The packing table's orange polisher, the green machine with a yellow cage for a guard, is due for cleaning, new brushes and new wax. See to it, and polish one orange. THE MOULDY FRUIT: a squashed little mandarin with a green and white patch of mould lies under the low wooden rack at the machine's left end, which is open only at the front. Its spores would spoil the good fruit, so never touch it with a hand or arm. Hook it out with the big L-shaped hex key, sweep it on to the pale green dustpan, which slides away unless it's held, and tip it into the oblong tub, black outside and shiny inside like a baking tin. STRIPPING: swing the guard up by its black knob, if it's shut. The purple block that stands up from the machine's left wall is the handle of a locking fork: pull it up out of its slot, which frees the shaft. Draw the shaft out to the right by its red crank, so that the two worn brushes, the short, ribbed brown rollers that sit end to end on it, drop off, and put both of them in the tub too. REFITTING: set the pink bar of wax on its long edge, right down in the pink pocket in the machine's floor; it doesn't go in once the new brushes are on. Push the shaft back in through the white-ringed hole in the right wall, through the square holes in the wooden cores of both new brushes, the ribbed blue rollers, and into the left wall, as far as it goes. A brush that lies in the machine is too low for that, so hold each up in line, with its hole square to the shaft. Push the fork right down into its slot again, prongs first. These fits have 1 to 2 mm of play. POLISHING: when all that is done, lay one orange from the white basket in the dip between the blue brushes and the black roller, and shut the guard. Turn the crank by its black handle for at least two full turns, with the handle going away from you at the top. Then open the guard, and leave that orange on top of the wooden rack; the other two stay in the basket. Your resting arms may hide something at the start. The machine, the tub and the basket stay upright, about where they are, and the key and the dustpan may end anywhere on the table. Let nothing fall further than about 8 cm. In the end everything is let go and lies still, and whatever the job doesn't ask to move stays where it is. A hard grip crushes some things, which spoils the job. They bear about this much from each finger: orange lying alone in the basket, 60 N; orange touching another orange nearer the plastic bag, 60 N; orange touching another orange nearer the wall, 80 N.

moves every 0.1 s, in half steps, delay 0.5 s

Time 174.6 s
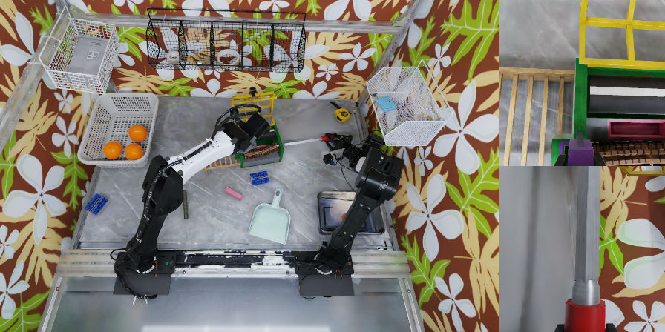C560 R582726416434521572493403522024 L493709398491578561598496520014

R513502501 L491584473475504508500
R511502500 L490584472475504508500
R511502500 L490584472475504508500
R512502502 L490584472475504508500
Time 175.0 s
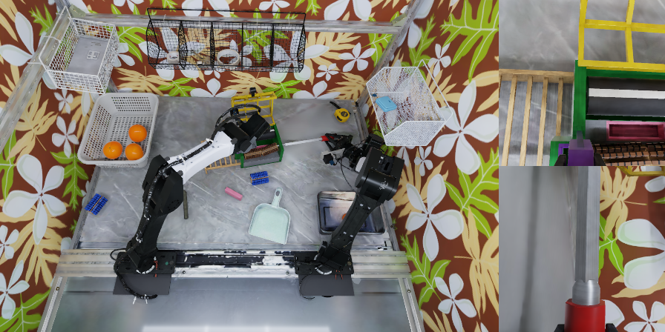C560 R582726416433521572494403522024 L493709398491578562598495520014

R512502502 L490584472475504508500
R512502502 L490584472473504509500
R512502502 L490584472473504509500
R513502501 L490584472473504509500
R512502502 L490582472473504509500
R511500500 L490584472473504509500
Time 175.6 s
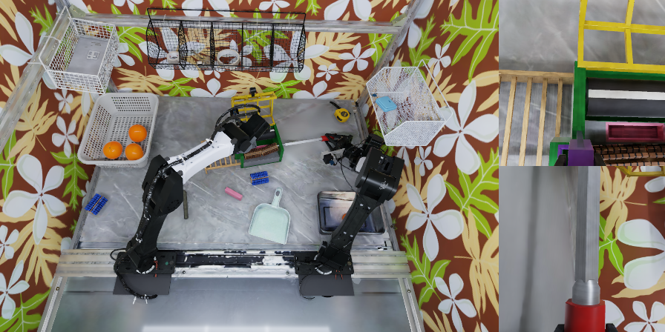C560 R582726416433521571494403522024 L493709399491577563598495520014

R512500502 L490570472473504509500
R512502502 L490558472473504509500
R512500502 L490544472473504509500
R512500502 L490528470475504508500
R512502502 L488512470477504507500
R512502502 L488498470479504507500
R512502502 L490490476483504505500
R512502502 L492486482486502504500
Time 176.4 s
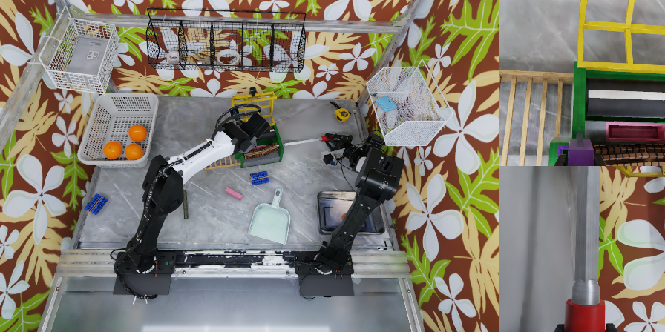C560 R582727416433520571494403522024 L493709399490578562598496520014

R512500502 L491494484490502502500
R512500502 L492506486491500504500
R512500502 L493514488491500504500
R512500502 L494512490492500501500
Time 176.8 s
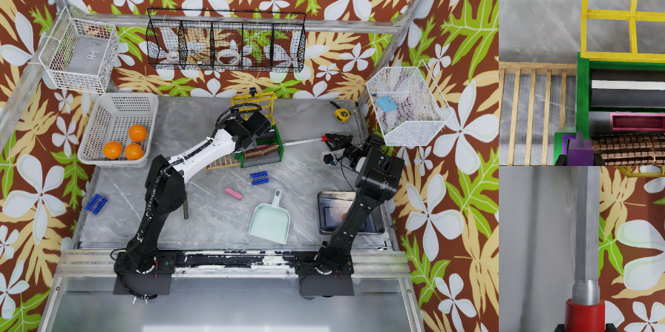C560 R582726416433520571494403522024 L493708397490582557598499519014

R510502502 L496510491494502500500
R510500502 L497506493494502500500
R510502502 L497506493494502500500
R510502502 L497506493
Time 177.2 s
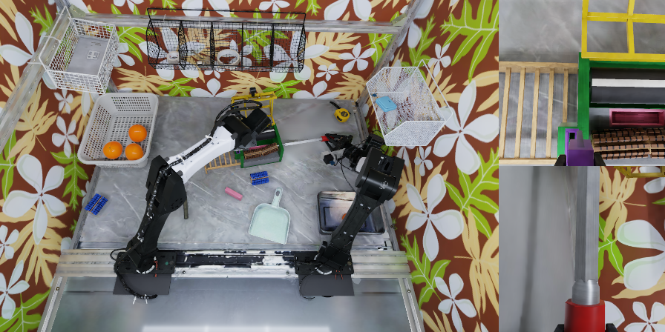C560 R582726416433520571494403522024 L492706396489582556598500519014

R510500502 L497506493
R510500502 L497506493
R510500502 L497506493
R510502502 L497506493
R510502502 L497506493
R510502502 L497506493
R510502502 L497506493
R510502502 L498506494
R510502502 L496504495
R510502502 L497502497
R510502502 L497502499
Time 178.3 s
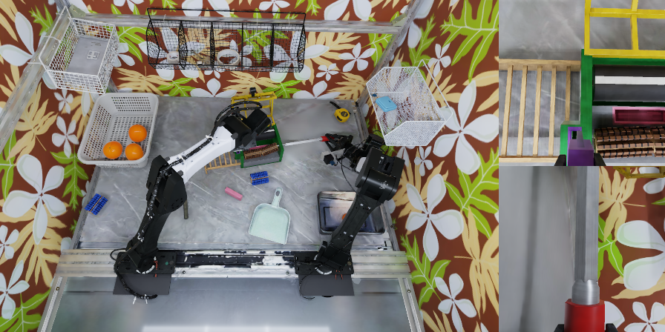C560 R582726415432520571494403522024 L492707396489583555598500519014

R510502502
R510502502
R510502502
R510502502
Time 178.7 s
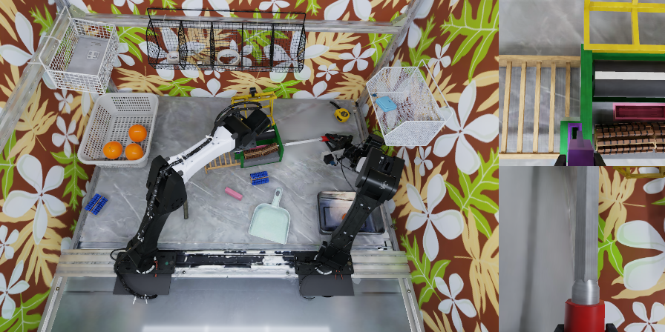C560 R582726415432520571494403522024 L492707395489584553598501519014

R510502502
R510502504
R510502502 L494510502
R510502504 L493520505
R510502504 L493536505
R510502504 L497540503
R510502504 L501530502
R510500504 L499522503
R510500504 L499514503
R510500504 L499514503
R510500504 L499510503
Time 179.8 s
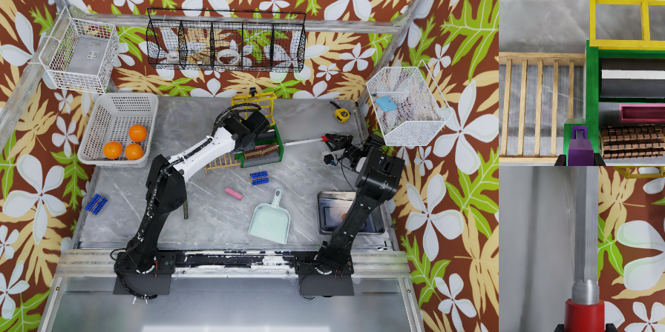C560 R582726415432520571495403522024 L491714395489585552598502518014

R510500504 L499506503
R510500504 L499510503
R510500504 L496516502
R509500505 L496518502
